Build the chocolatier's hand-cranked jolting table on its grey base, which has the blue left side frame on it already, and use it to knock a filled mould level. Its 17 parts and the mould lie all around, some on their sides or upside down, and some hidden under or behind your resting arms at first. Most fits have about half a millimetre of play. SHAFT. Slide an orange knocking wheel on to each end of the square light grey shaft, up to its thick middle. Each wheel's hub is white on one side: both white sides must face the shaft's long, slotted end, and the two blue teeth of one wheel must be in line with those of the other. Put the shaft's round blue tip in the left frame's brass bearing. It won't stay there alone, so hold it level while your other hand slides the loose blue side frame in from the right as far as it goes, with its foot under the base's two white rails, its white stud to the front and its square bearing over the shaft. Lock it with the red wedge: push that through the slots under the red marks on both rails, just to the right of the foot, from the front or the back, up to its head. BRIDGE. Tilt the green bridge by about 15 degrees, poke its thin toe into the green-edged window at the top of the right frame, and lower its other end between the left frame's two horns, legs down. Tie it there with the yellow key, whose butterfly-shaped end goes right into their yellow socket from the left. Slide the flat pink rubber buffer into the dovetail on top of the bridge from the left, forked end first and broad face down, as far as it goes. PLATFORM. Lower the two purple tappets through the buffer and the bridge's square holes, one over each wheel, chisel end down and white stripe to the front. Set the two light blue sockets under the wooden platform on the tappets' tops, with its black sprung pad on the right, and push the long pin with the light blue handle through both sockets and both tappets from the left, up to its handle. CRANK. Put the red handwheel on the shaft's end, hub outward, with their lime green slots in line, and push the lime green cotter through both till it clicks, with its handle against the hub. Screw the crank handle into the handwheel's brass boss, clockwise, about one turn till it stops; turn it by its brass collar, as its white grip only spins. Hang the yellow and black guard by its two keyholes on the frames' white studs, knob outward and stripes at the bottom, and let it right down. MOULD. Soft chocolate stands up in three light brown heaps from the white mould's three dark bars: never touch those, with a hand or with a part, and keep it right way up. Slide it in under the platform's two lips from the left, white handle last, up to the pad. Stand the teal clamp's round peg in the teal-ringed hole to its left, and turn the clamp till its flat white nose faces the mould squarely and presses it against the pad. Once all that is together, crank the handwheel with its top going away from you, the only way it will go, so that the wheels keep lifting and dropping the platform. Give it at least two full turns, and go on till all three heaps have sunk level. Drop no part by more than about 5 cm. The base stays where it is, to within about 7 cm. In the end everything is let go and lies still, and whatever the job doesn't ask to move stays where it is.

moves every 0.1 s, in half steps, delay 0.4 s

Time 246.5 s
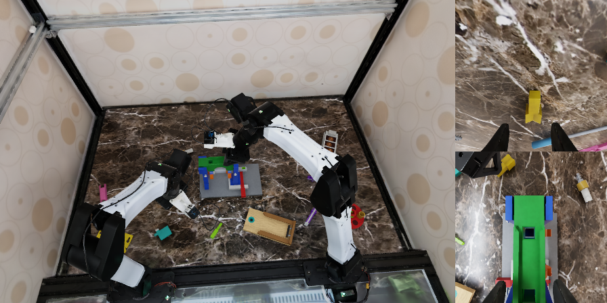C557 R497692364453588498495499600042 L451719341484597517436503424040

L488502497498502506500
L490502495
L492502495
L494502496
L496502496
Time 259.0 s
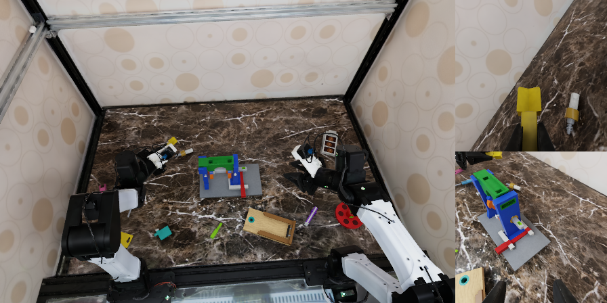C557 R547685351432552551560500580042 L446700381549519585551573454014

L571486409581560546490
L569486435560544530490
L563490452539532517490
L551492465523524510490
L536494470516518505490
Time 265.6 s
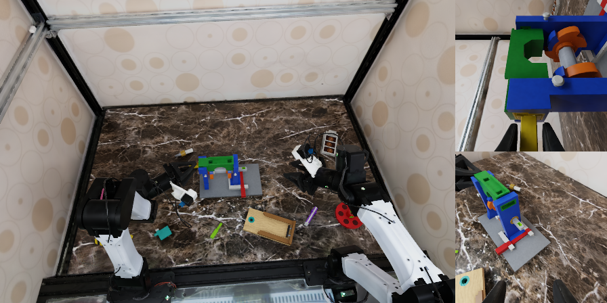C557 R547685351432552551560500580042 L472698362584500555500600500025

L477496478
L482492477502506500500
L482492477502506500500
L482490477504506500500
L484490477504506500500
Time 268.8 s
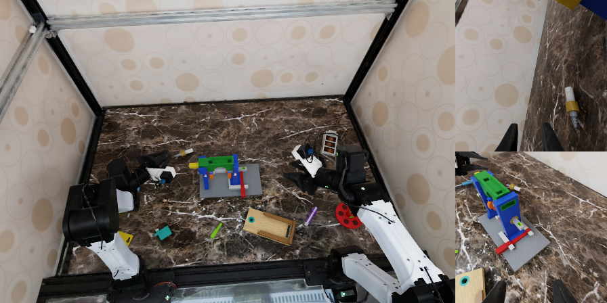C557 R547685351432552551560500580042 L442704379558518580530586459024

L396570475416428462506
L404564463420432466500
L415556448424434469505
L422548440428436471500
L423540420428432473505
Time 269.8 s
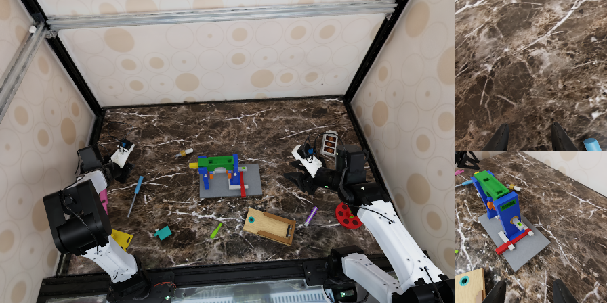C557 R547685351432552551560500580042 L402721374511576564593516466043

L466474331417426486500
L476460326417428488500
L493484365436450492500
L504510408454470493500
L512518445472488496500
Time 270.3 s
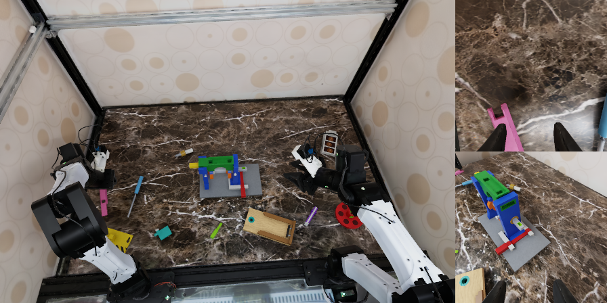C557 R547685351432552551560500580042 L388720353499596528600498510046

L510516465480494497500
L510514473484498497500
L510510477486498497500
L510510479486500497500
L510510479486500497500
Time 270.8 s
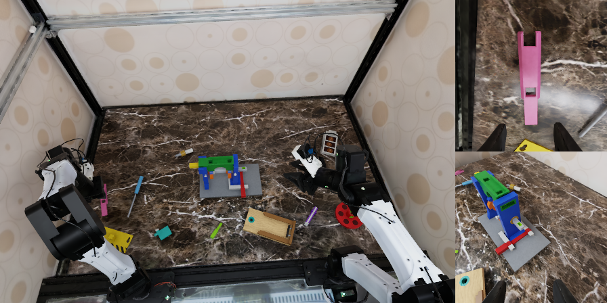C557 R547685351432552551560500580042 L386719339498600506595500531046

L509510481488500497500
L507510486490502497500
L507508492494502498500
L504506496
hold
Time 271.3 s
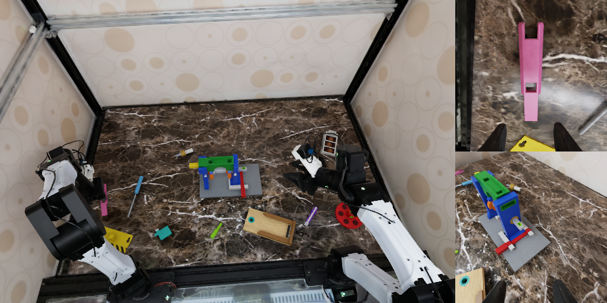C557 R547685351432552551560500580042 L387719337499600503595500532046

hold
hold
hold
L502520502
L502542502
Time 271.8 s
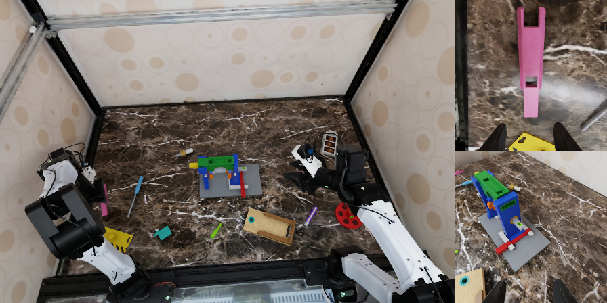C557 R547685351432552551560500580042 L387720336500600500595500532046

L500552504
L495550512
L491536519506500504500
L488526521508500505500
L491516519508502505500
L493512516508500505500
L493506514506500504500
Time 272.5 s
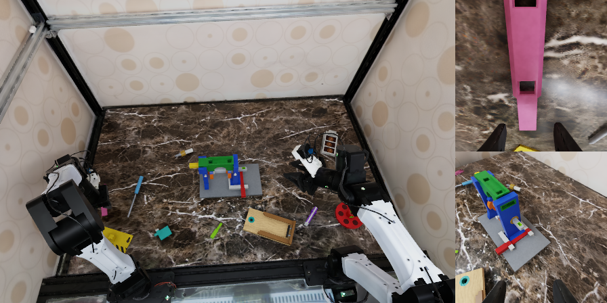C557 R547685351432552551560500580042 L389729334502600497595499532046

L493504512
L493502512
L495502512
L495502510
L495502510
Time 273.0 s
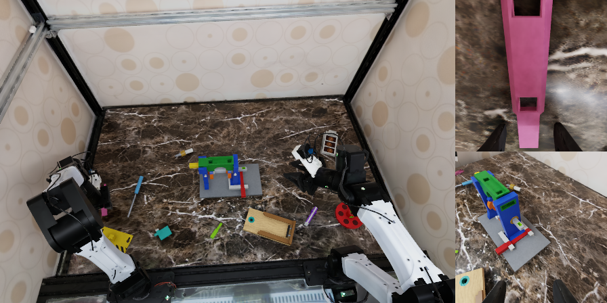C557 R547685351432552551560500580042 L388731335501600499595500532046

L497500508504500500460
L498500506502500500460
L500500504502500500474
L500500502500500500483
L500498502500500500483
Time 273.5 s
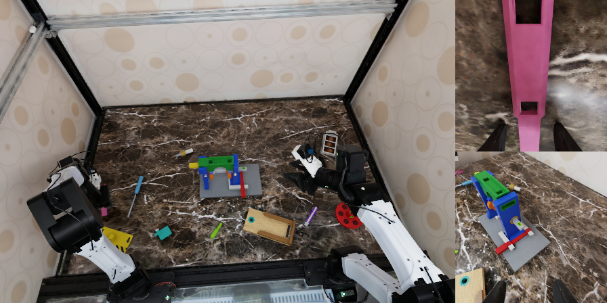C557 R547685351432552551560500580042 L388732336500600500595500532026

L498498502500500500483
L500490502
L500482502
L500468502
L498452502
L498440500
L500432498
L502442494
L502454494
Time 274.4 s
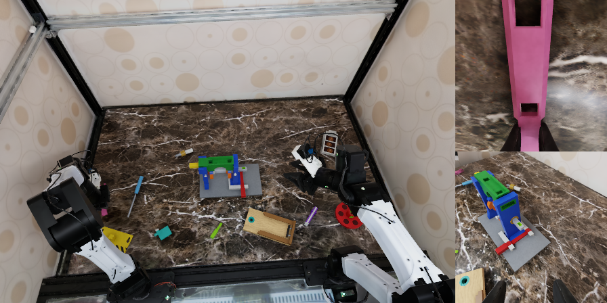C557 R547685351432552551560500580042 L387730336500600499595500531018

L502468494
L502474496
L500474500
L498474500
L498476502
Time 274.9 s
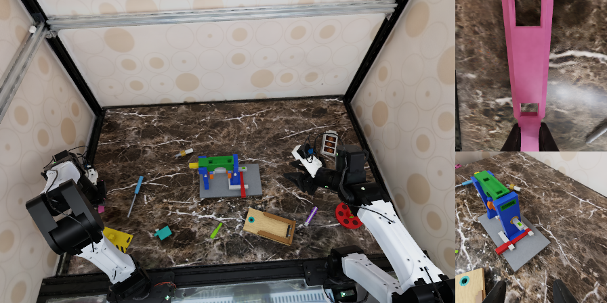C557 R547685351432552551560500580042 L387725336501600498595500531018

L498482502
L498492500
hold
hold
hold
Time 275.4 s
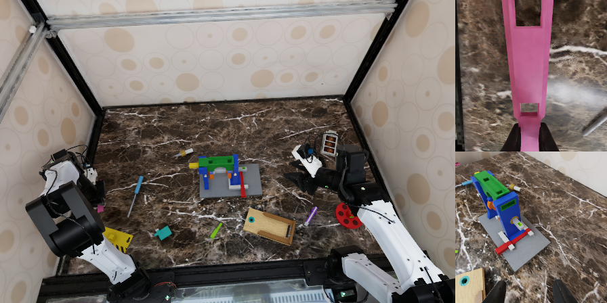C557 R547685351432552551560500580042 L387722336500600500595500531018

hold
R477494506489504507500 L519494515504504498490
R455490513479506517500 L538486529508508499490
R414478522460514529500 L575470547516514495490
R387466532449520541500 L604456559523516492490
R366460531439528546500 L626450559525516486490
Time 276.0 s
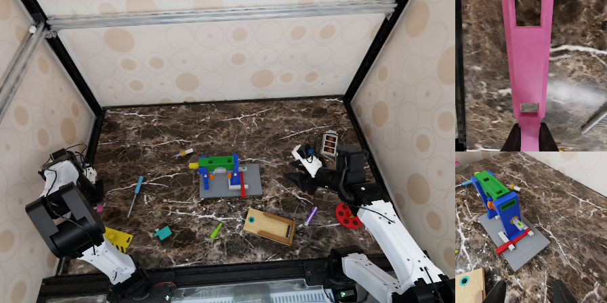C557 R547685351432552551561502579042 L388721336500600500595500531018

R358462526434532550500 L637454550523516480490
R353464514430536549493 L642458534520516475490
R351466506431536547493 L645460524518516473490
R350468494431536545494 L646460510516516473490
R351472486431534543500 L648460500514518471490
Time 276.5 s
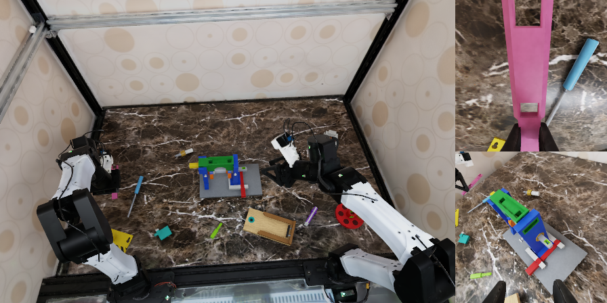C557 R523684352424555536561538570042 L406712347502599513599496517018

R365478483437530538500 L647460486510518469490
R377484485446528532500 L646460478508520468490
R412486502466522524500 L643460466506520466490
R439488516483518519500 L641460456504522466490
R466484522495514514500 L636460443500522466490
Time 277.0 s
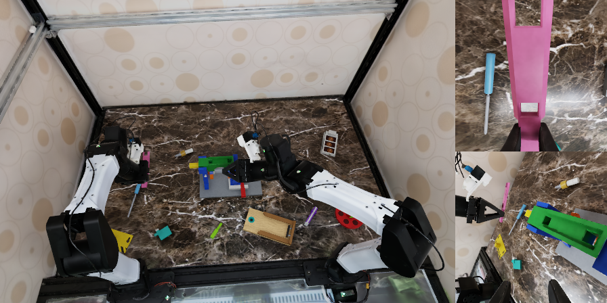C557 R493684346418552523557575535034 L434702351517596523598482499018

R481480519501510510500 L633460437498524466490
R489476515503506508500 L604470443496518470490
R489476511505504508500 L578480451494514476490
R491480509504502506500 L544494471493506483490
R491482509504502506500 L525502484493502489490
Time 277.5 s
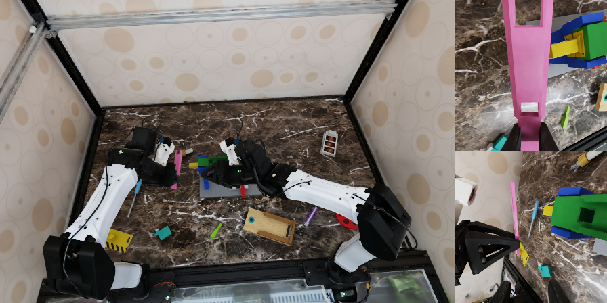C557 R481686345416550522554583517034 L462692343537590524592467480018

R491486507504502504500 L515508493495502492490
R496492504 L510508495496502494490
L510508497496502494490
L510508497496502494490
L508506499
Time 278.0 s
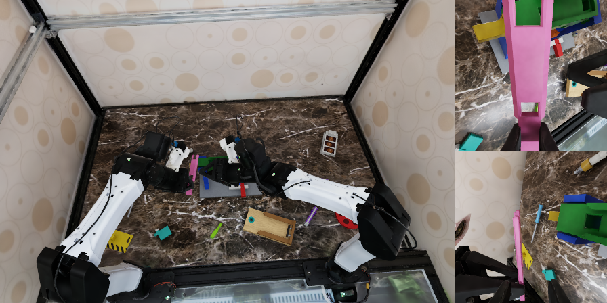C557 R480683346415547524551584517034 L470688338546587521588459476018

L506504500
L504502504
L504500506
L502500506
L500502504
